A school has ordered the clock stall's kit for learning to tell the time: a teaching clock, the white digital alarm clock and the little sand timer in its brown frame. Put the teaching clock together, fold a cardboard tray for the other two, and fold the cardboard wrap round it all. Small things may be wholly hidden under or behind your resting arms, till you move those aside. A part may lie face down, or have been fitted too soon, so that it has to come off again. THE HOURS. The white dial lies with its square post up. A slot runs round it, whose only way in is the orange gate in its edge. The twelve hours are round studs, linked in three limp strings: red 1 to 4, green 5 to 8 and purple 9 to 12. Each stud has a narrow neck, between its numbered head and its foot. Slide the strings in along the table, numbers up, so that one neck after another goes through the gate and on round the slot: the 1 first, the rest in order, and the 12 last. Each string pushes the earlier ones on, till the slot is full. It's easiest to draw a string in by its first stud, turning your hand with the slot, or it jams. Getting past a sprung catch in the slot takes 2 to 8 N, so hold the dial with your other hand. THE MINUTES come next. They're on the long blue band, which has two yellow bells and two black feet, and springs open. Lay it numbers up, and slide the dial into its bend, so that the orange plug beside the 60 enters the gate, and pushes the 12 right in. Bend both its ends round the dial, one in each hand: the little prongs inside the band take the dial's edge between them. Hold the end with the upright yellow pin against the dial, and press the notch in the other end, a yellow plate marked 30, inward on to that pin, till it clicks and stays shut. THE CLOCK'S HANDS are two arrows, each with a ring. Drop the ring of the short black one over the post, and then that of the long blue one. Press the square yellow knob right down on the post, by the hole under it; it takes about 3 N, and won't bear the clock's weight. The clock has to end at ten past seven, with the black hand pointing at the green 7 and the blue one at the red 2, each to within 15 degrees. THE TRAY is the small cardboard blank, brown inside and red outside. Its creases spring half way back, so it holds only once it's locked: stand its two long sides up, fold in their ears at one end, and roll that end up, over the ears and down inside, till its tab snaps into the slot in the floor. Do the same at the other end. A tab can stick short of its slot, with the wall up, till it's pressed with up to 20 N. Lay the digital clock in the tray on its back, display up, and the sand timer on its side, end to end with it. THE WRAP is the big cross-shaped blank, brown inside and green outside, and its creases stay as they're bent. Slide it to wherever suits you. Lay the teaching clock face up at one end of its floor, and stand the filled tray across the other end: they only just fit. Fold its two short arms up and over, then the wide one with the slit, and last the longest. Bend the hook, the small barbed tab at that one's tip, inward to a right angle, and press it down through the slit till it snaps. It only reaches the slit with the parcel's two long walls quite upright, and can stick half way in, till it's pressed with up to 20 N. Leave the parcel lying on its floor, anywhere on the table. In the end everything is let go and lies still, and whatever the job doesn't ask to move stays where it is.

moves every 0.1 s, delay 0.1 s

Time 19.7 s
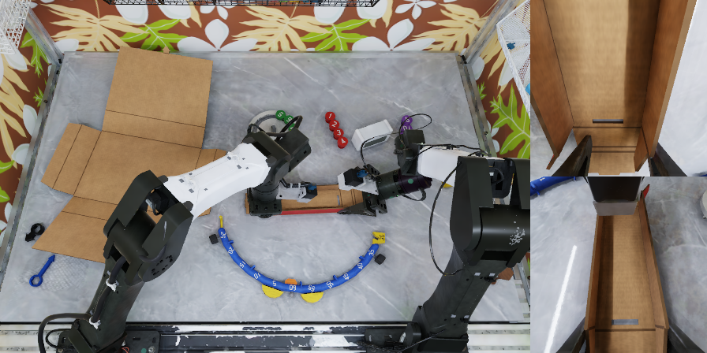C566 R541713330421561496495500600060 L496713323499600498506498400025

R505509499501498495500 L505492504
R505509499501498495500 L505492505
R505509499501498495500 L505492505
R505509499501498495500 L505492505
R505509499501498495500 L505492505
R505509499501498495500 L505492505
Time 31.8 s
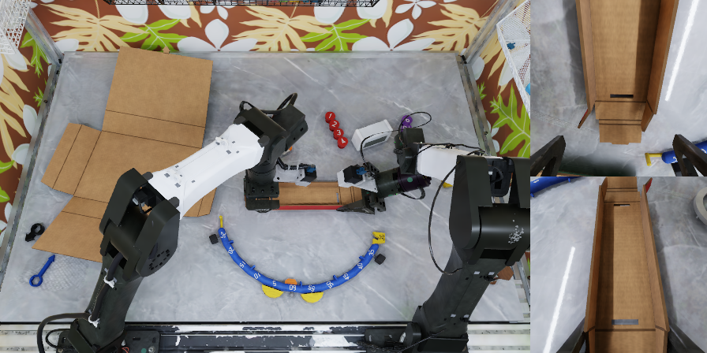C566 R540713331421561497496500600060 L495703330500600501505501400093

R503503501502500493500
R503503501502500495500
R503502500502499495500
R503502501502499495500
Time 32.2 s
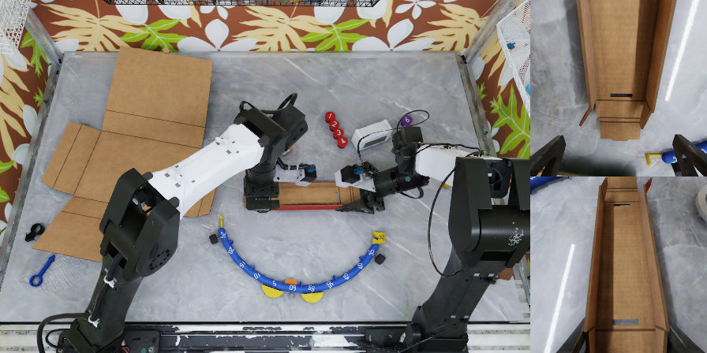C566 R540713331422563497496500600060 L495703330500600501505501400093

R503502501502499495500
R503502501502499495500
R503502501502499495500
R503502501502500495500
R503502501502499495500
R503502501502499495500
R503502501502500496500
R503502501502499496500
R503502501502499496500 L499507502501501500500
R503502501502499496500 L497515503501503500500
R503502501502499496500 L496521502
R503502501502499496500 L496525500
R503502501502500496500 L498520500
R503502501502500496500 L498515501
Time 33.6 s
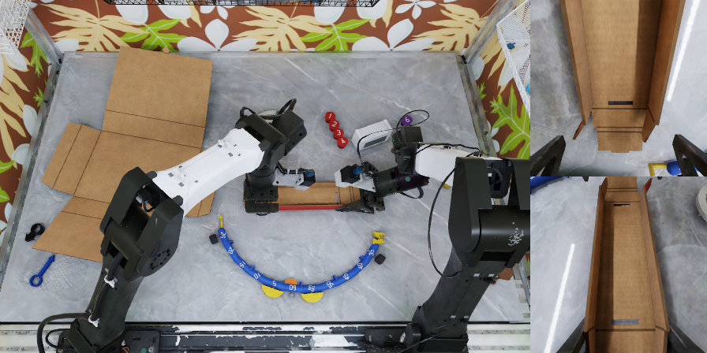C566 R540713331422563497496500600060 L495708330500600501503501400093

R503502501502499496500 L498509501
R503502500502499496500 L498506500
R503502501502499496500 L497505497499500501492
R503502501502499496500 L495505494499500501492
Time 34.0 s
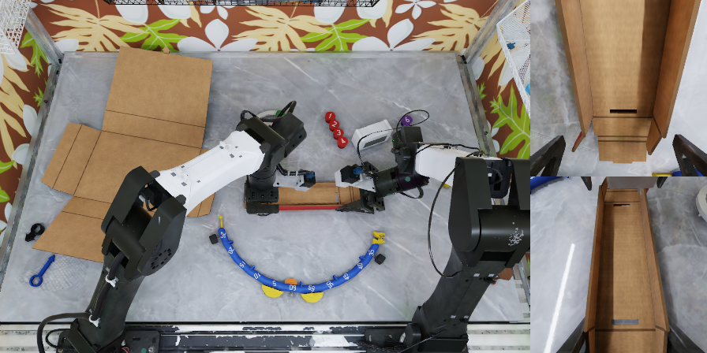C566 R540713331422563497496500600060 L495709330501600502503502400090

R503502501502499496500 L495505494499500501482
R503502501502499496500 L496504494499500501486
R503502501502499496500 L498500497500500500483
R503502501502499496500 L499499498500500500489
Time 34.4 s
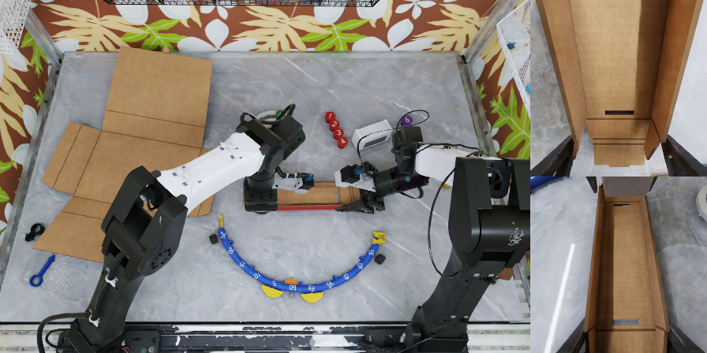C566 R540713331422563497496500600060 L495711329500600501503501400068

R503502501502500496500 L498499498500500500494
R503502501502499496500 L498499498
R503502501502499496500 L498499498
R503502501502499496500 L499498498
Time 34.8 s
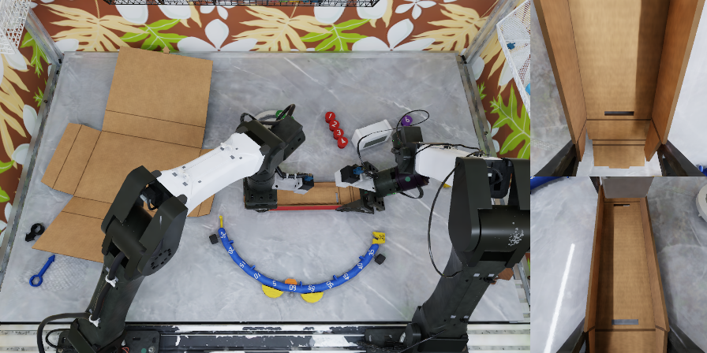C566 R540713331422563497496500600060 L494712329499600500503500400063

R503502501502499496500 L500497500501500500460
R503502501502499496500 L501496500501500499460
R503502501502500496500 L503496500501500499479
R503502501502499496500 L504496500
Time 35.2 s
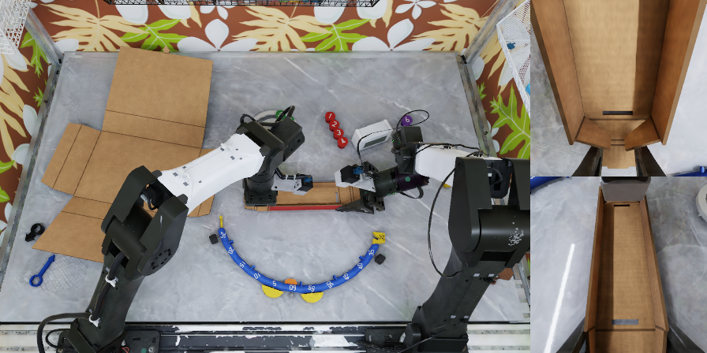C566 R540713331422563497496500600060 L494712329499600500503501400023

R503502501502499496500 L505495501
R503502500502499496500 L505495501
R503502501502499496500 L503495501501500499522
R503502501502499496500 L500495501501500499522
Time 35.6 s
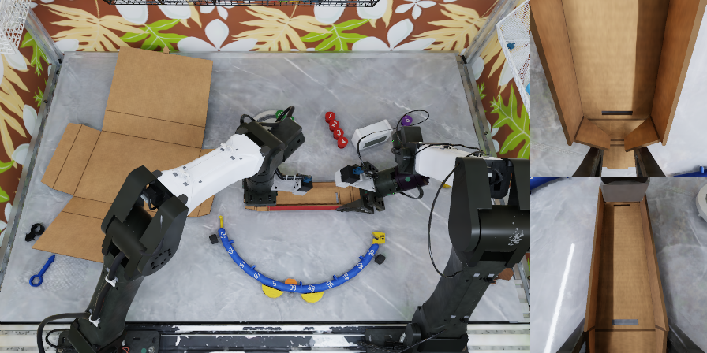C566 R540713331422563497496500600060 L494712329499600500503501400038

R503502501502499496500 L501489501501500499527
R503502501502499496500 L500483501501500499516
R503502501502499496500 L501474501501500499508
R503502501502499496500 L502465502
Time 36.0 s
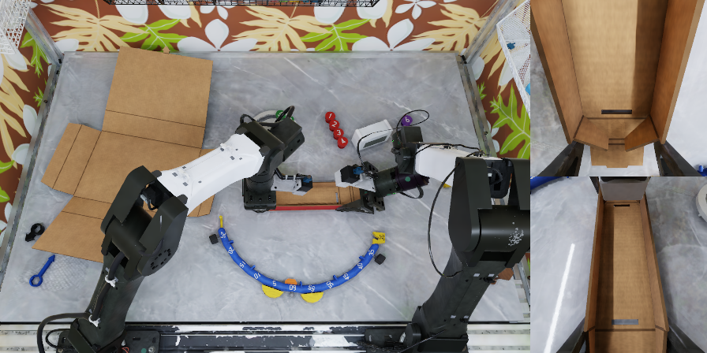C566 R540713331422563497496500600060 L494710329499600500503500400059

R503502501502499496500 L502468502
R503502501502499496500 L500477500
R503502501502499496500 L498487498
R503502501502499496500 L499492498
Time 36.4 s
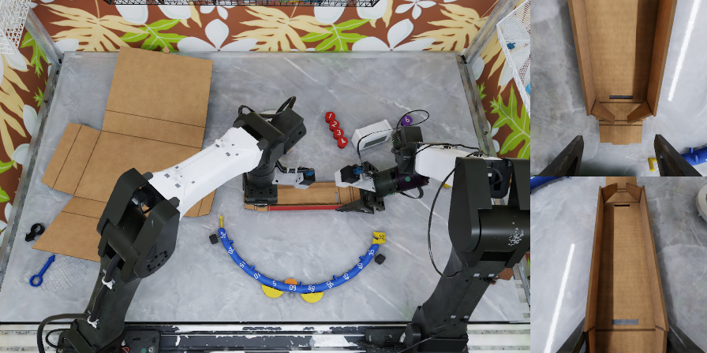C566 R540713331422563497496500600060 L494705329500600502503502400059

R503502501502499496500 L500493499
R503502501503499496500 L501493500
R503502501503499496500 L501493501
R503502501502499496500 L501494502
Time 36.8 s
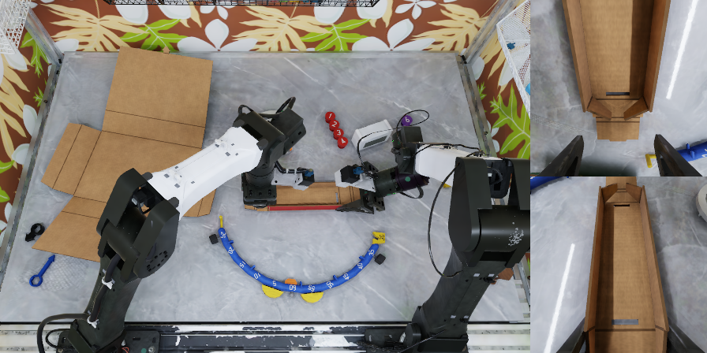C566 R540713331422563497496500600060 L494704329499600501503501400059

R503502501502499496500 L501496501
R503502501502499496500 L501498500
R503502501502499496500
R503502501502499496500
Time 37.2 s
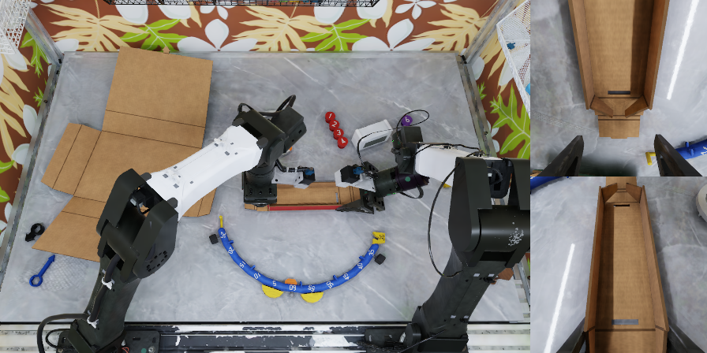C566 R540713331422563497496500600060 L494703329500600501503501400059

R503502501502499496500
R503502501502499496500
R503502501502499496500 L498500500500493496494
R503502501502499496500 L495500500500485493494
R503502501502499496500 L493501499499479491489
R503502501502499496500 L493503502498475490492
R503502501502499496500 L494506504498473489489
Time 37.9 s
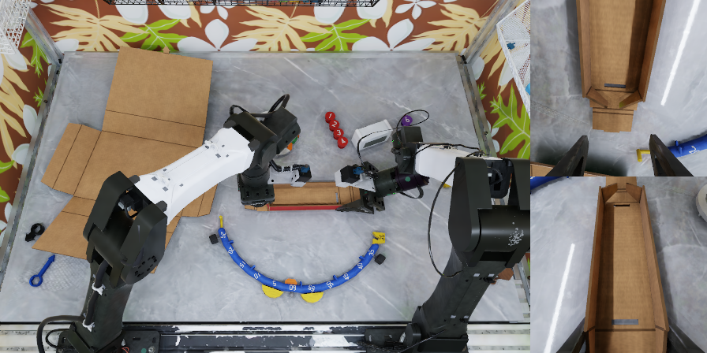C566 R540713331422563497496500600060 L492701328505600501517501401047

R503502501503499496500 L494508503497473488492
R503502501503499496500 L495507502496473488489
R503503501502499496500 L497505504496473487492
R503502501502499496500 L498504505496473487489
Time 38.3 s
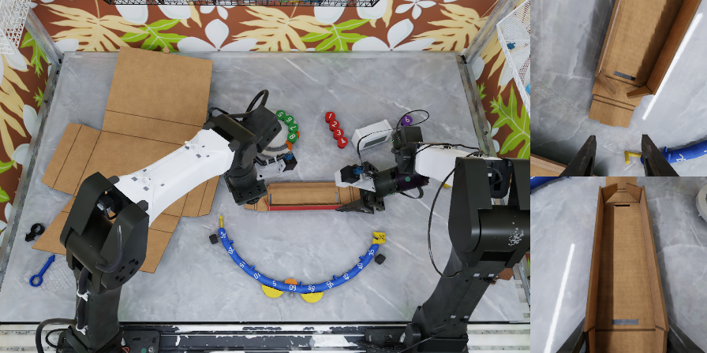C566 R540713331422563497496500600060 L489702327514599501542495409033

R503502500502499496500 L497505504495473487492
R503502501502499496500 L497505503494473488489
R503502501502499496500 L497505503494473488492
R503502500502499496500 L498506503493474488489
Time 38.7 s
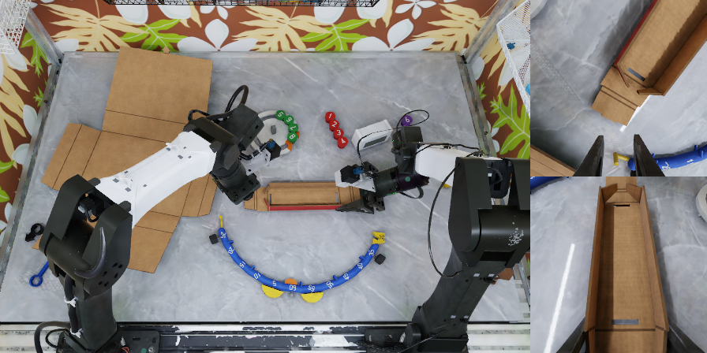C566 R540713331422563497496500600060 L486702327524597501563485424019

R503502501502499496500 L497507503493474487492
R503502501502499496500 L497508504492474487492
R503502501502499496500 L497509503491474487495
R503502501502499496500 L499509504491475487500
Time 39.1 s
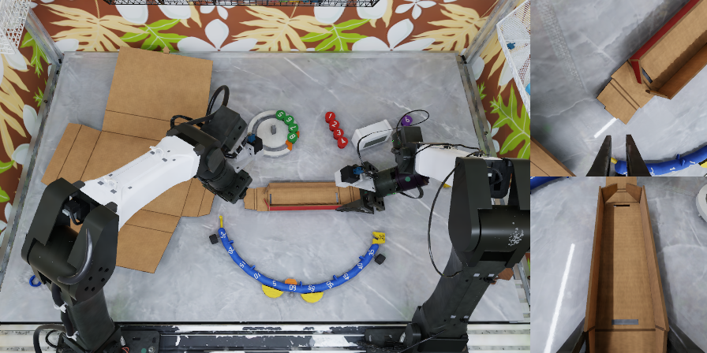C566 R540713331422563497496500600060 L484703327534594501579472446006

R503502501502499496500 L500509504491475487500
R503502501502499496500 L500510504490476487500
R503502501502499496500 L500510504490476487500
R503502501502499496500 L502507504493483490500
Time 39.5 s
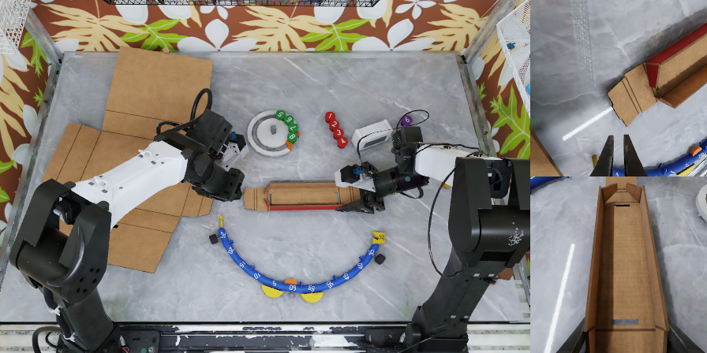C566 R540713331422563497496500600060 L483705327542591501585460466005

R503502501502499496500 L502507504492483490500
R503502501502499496500 L502507504491482489500
R503502501502499496500 L499510503489479488500
R503502501502499496500 L497512502487478488500
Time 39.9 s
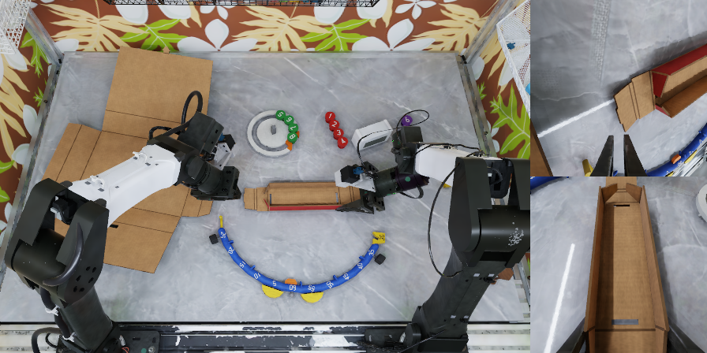C566 R540713331422563497496500600060 L482706327549587501586451486005

R503502501503499496500 L500508503491484490500
R503502501503499496500 L503504504495490493500
R503502501502499496500 L504502503498495495500
R503502501502499496500 L503503502499497496500
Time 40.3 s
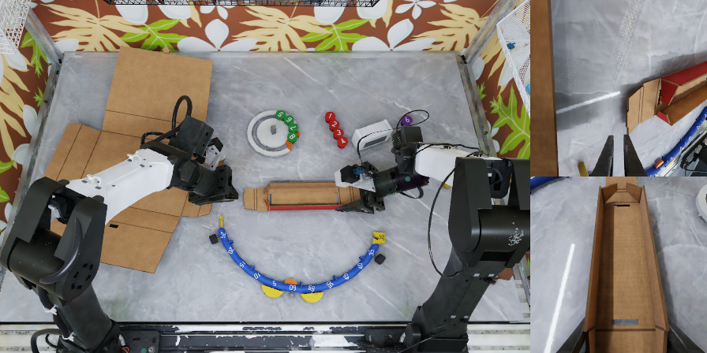C566 R540713331422563497496500600060 L482707328554584501584446501005

R503502501502499496500 L501504501500498497500
R503502501502499496500 L500505500
R503502501502499496500 L500504500
R503502501502499496500 L500502502
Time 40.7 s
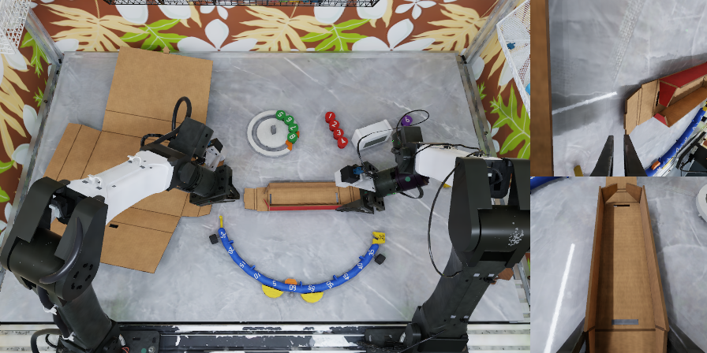C566 R540713331422563497496500600060 L482708327556583502583444502005

R503502501502499496500
R503502501502499496500
R503502501502499496500 L499502499
R503502501502499496500 L499502498
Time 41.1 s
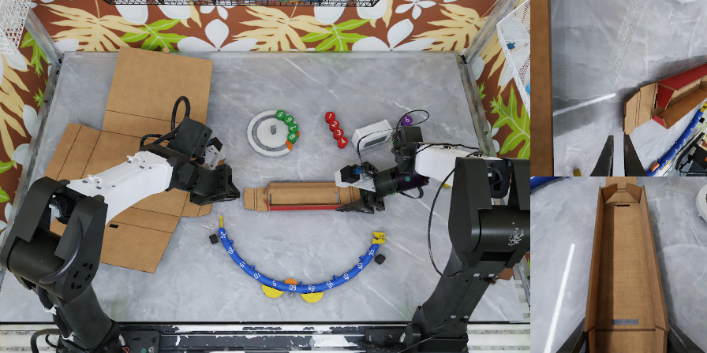C566 R540713331422563497496500600060 L483708328557582503582443502005

R503502501502499496500 L499502498
R503502501502499496500
R503502501502499496500
R503502501503499496500
R503502501503499496500 L501507498
R503502501502499496500 L502514497499499501500
R503502501502499496500 L506514497
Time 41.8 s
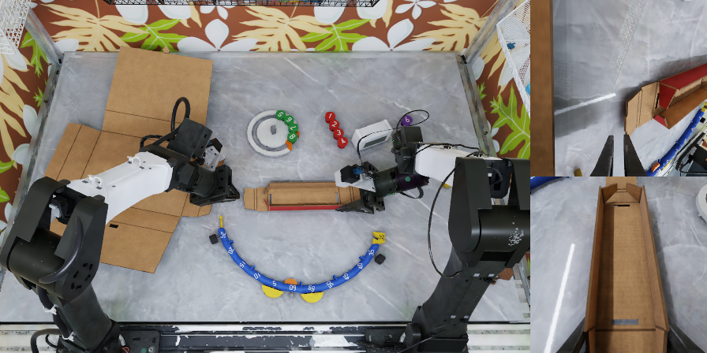C566 R540713331422563497496500600060 L482709328557582503582443502005

R503502501502499496500 L511511499
R503502501502499496500 L514507502
R503502501502499496500 L517506501
R503502501502499496500 L517503502500500501505
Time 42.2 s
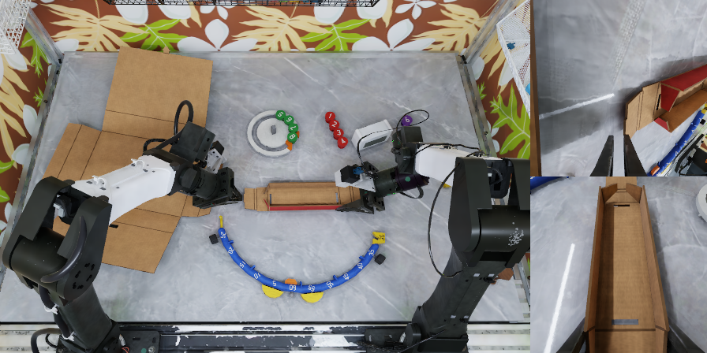C566 R540713331422563497496500600060 L485710326557582502582443503005

R503502501502499496500 L516499505501500500505
R503502501502499496500 L515498506501499496515
R503502501502499496500 L514499507501499493513
R503502501502499496500 L516499505501500489515
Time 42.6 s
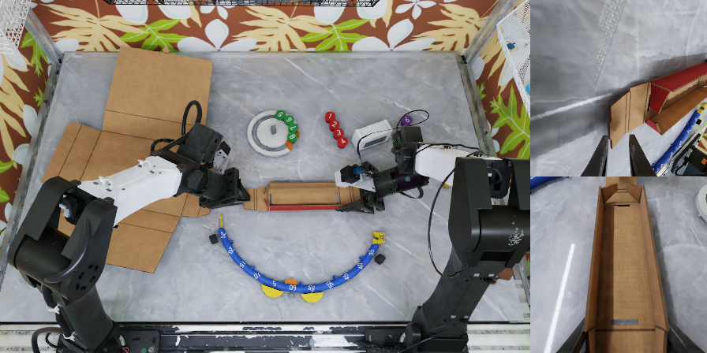C566 R540713331422563497496500600060 L489708328561579504579439503023

R503502501502499496500 L518501503500501487508
R503502501502499496500 L519502500499501488506
R503502501502499496500 L521501500499501490500
R503502501503499496500 L522501500500501493500
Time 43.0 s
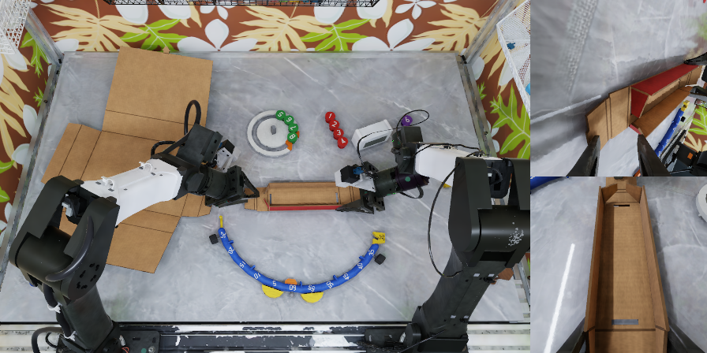C566 R540713331422563497496500600060 L492707328568573504573431503031

R503503501503499496500 L522502501500501496500
R503502501502499496500 L522506499
R503502500502499496500 L520508500
R503502501502499496500 L518506504500500503500
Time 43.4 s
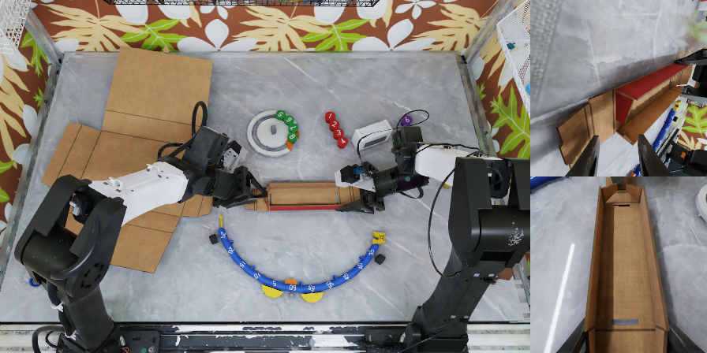C566 R540713331422563497496500600060 L498708327570571502571430503031

R503502501502499496500 L518505506501500507500
R503502501502499496500 L514504506501499515495
R503502501502499496500 L508508503499499522495
R503502501502499496500 L502511500498499526495
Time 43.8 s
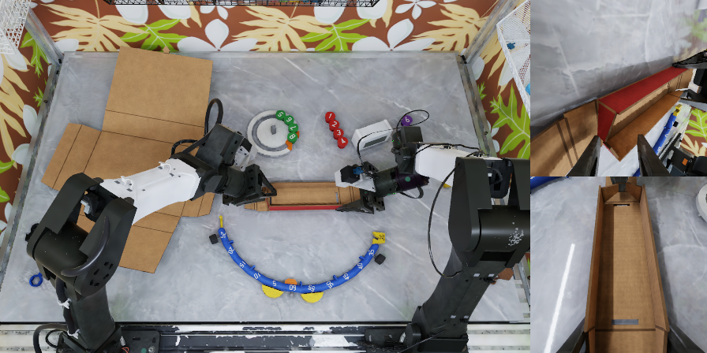C566 R540713331422563497496500600060 L502707328562579502579438503026

R503502501502499496500 L500511501499499528500
R503502501502499496500 L498511502500499528500
R503502500502499496500 L496511503500499528500
R503502501502499496500 L494512503500498528500
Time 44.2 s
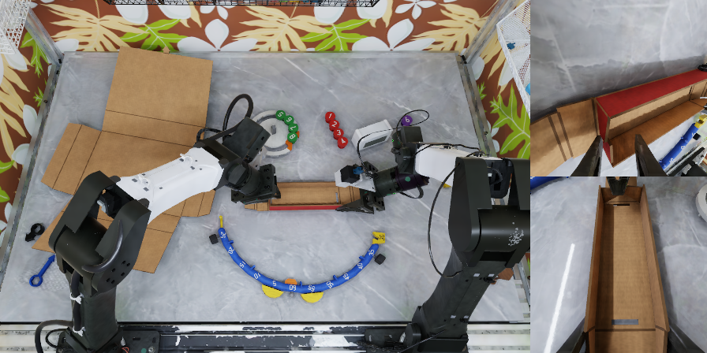C566 R540713331422563497496500600060 L504708328544590500590456503025

R503502500502499496500 L493511503500498529500
R503502500502499496500 L492512503501498527500
R503502500502499496500 L491512502501499525500
R503502500502499496500 L489513502501499523500
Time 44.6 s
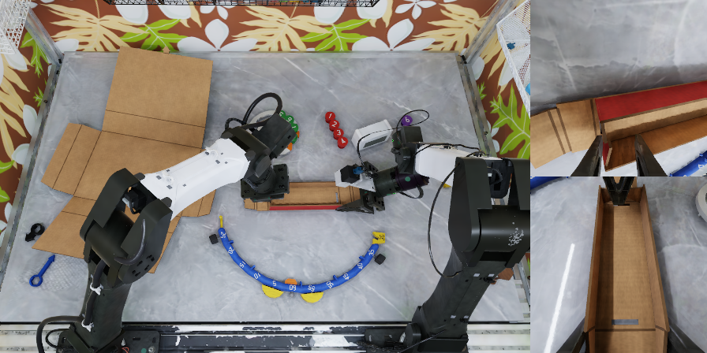C566 R540713331422563497496500600060 L505709328523597500597477503025

R503502500502499496500 L489513501500499523500
R503502500502499496500 L489514498500499521500
R503502500502499496500 L489515496499499519500
R503502500502499496500 L489513494499499515500
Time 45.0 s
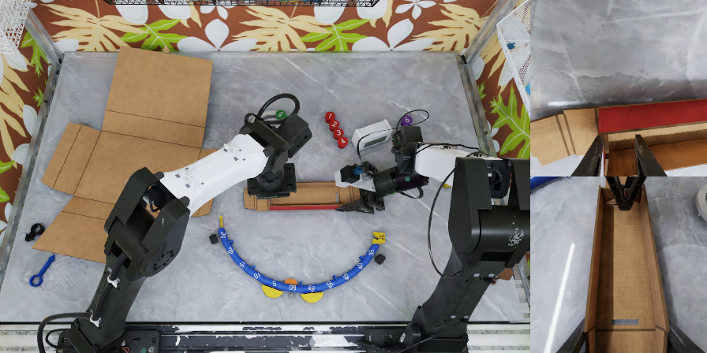C566 R540713331422563497496500600060 L504711330508600501600492504025

R503502500502499496500 L491511495499500511500
R503502500502499496500 L490509496499500508490
R503502500502499496500 L491508497499500507490
R503502500502499496500 L491508497499500506489
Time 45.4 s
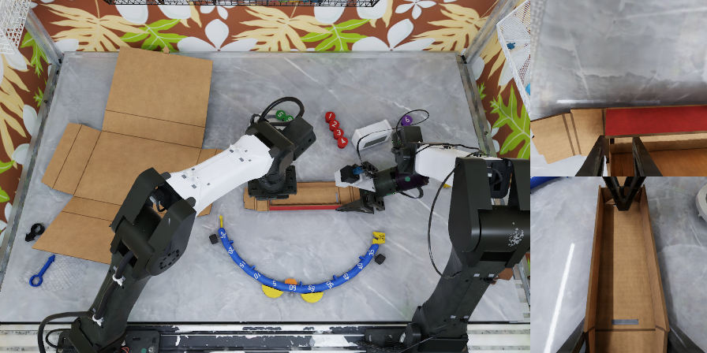C566 R540713331422563497496500600060 L503711329504600501600496504016

R503502500502499496500 L491508497499500505494
R503502500502499496500 L493508496499501505487
R503502500502499496500 L494507495499501505490
R503502500502500496500 L496505496499501504500
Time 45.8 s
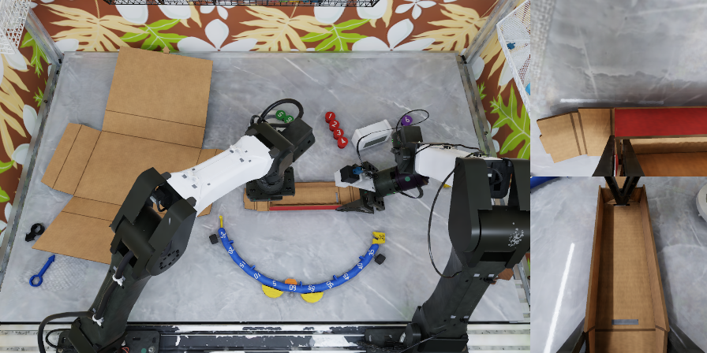C566 R540713331422563497496500600060 L502712329501600501600499504002

R503502500502500496500 L497505497499501503500
R503502500502499496500 L497505497499501503500
R503503500502499496500 L497505497
R503502500502499496500 L497505498
R503502500502499496500 L497505498
R503502500502499496500 L498504498
R503502500502500497500 L498504499
R503503500502500497500 L498504499
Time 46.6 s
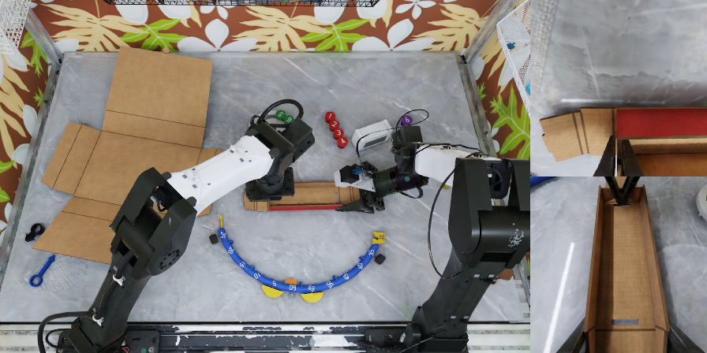C566 R540713331423563497496500600060 L501712329501600501600499504002

R503502500502500497500 L498503499
R503502500502500497500 L499502499
R503502500502500497500 L499501499
R503502500502500497500
R503502500501500497500
R503502500502500497500
R503502500501500497500
R503502500501500497500
R503502500502500497500
R503502500502500497500
R503502500501500497500
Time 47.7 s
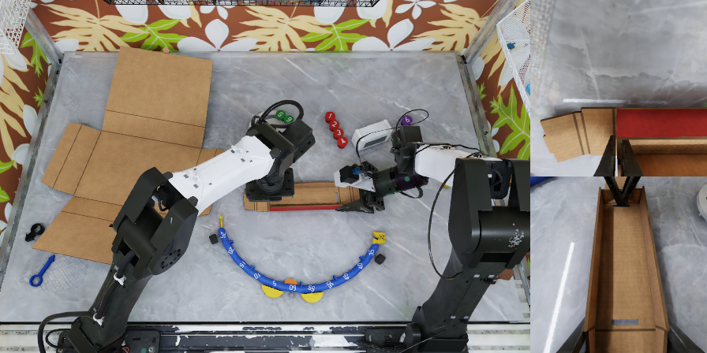C566 R540713331423564497496499600060 L501713329500600501600500503002

R503502500501500497500
R503502500501500497500
R503502500502500497500 L500500500
R503502500501500497500 L500500500500499500539
R503502500501500497500 L500500500500499500539
R503502500501500497500 L501499501501500500525
R503502500502499497500 L506498502501501497500
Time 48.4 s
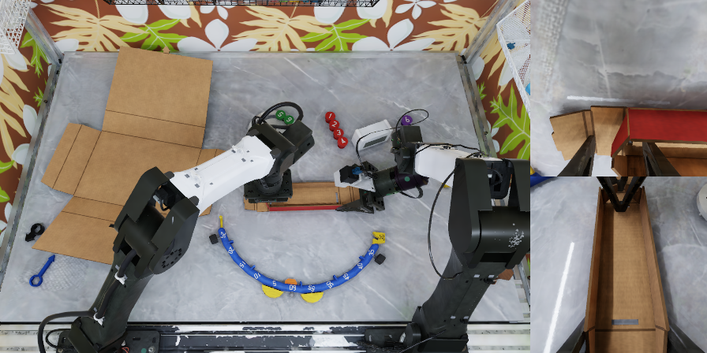C566 R540713331423564497496500600060 L499713328496600499600504505039

R503502500502499497500 L507498503501501497500
R503502500502500497500 L506498503501501497500
R503502500502500497500 L506498502501501497500
R503502500502500497500 L506498502501501497500
R503502500501499497500 L504489502
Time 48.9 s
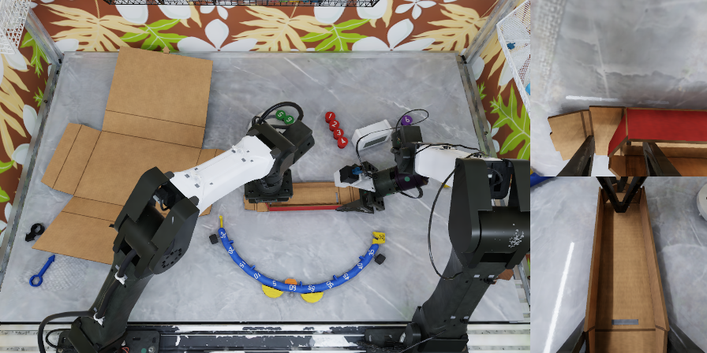C566 R540713331423564497496499600060 L501713328499600499600501505039

R503502500501499497500 L501480501
R503502500501500497500 L499470501
R503502501502499497500 L498461501
R503503501502500497500 L486468498501501495500
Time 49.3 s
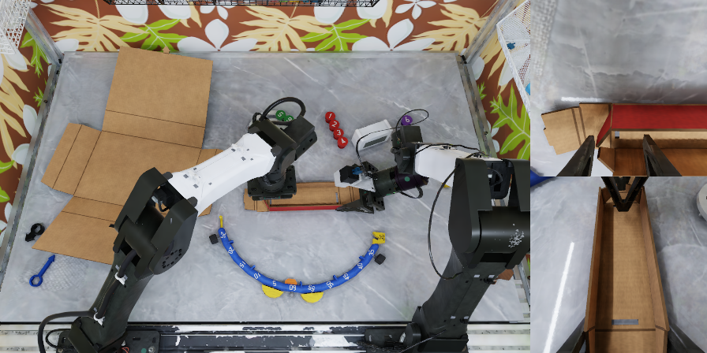C566 R540713331423564497496499600060 L503709330501600500600499505039

R503502500502499497500 L475477496500501488500
R503502500501499497500 L467482496501501482488
R503502500501499497500 L470478507504500476488
R504502501501500497500 L476477515508500473480
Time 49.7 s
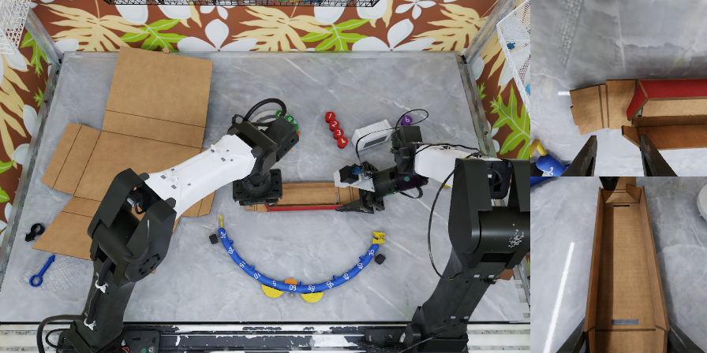C566 R540713331423564497496499600060 L492707325511599495599489506028

R504502501502500497500 L479480512507501472486
R504503501502500497500 L484484510508503472484
R504502501502500497500 L485485509508503471490
R504502500501500497500 L493492510509503472500
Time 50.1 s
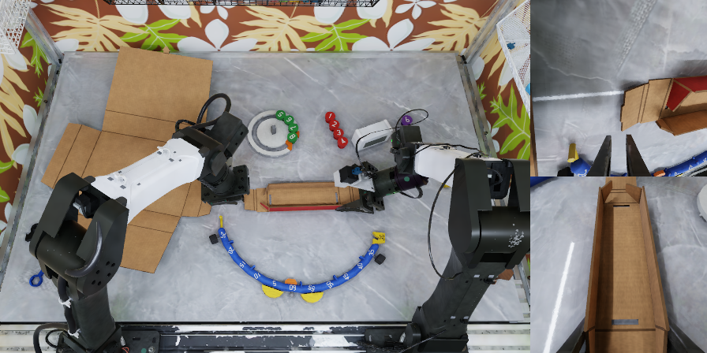C566 R540713331423564497496499600060 L482708325534594496594467509003

R504502500501500497500 L500496510509503474500
R504502500501500497500 L507497511509504477500
R504502500501500497500 L509495511509503483500
R504502500501500497500 L509494512508503489500
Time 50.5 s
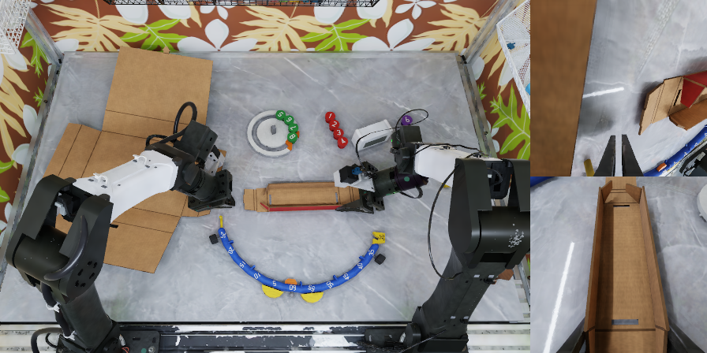C566 R540713331423564497496499600060 L481711325551586498586449508002

R504503500501500497500 L506496510507502493500
R504502500501500497500 L503498507505501495500
R504502500501500497500 L501503504504501497500
R504502500501500497500 L500506503502501498500
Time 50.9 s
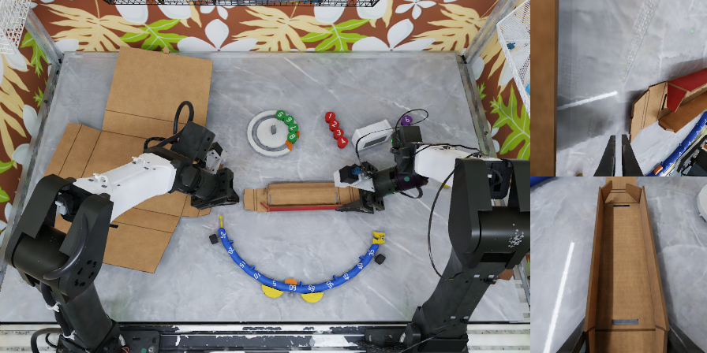C566 R540713331423564497496499600060 L482711327555583501583445505002

R504502500501500497500 L500506503
R504502500501500497500 L500503503
R504502500501500497500 L499499503503500498500
R504502500501500497500 L499498503503500498500
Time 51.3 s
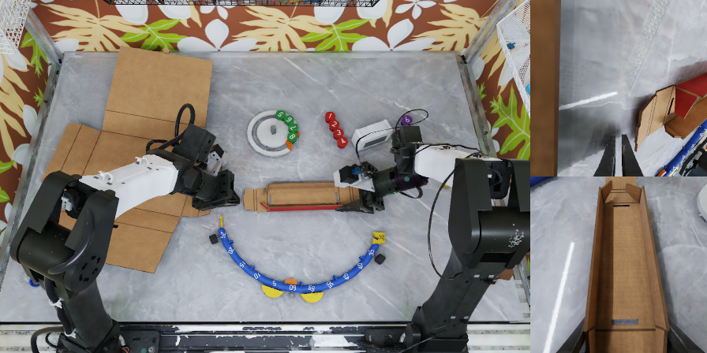C566 R540713331423564497496499600060 L483713327555583501583445504002

R504502500501500497500 L498498502
R504502501501500497500 L498498501
R504502500501500497500 L497498501
R504502500501500497500 L497498501
